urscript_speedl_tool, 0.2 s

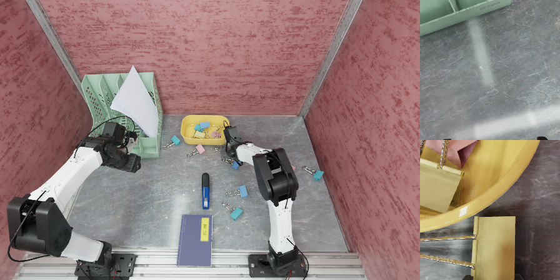R 93 868 606, -10 82 56, 99 0 17, 28. L -313 740 447, 8 95 31, 97 -1 -24, 60. Camera 886, 0 79 61, 100 0 0

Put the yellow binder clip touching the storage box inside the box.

speedl(in_tool([0.046, 0.012, -0.126, 0.00, 0.01, 0.00]), a=5) # right
rq_move(223) # right
speedl(in_tool([0.000, 0.000, 0.000, 0.00, 0.00, 0.00]), a=5) # left
rq_move(90) # left
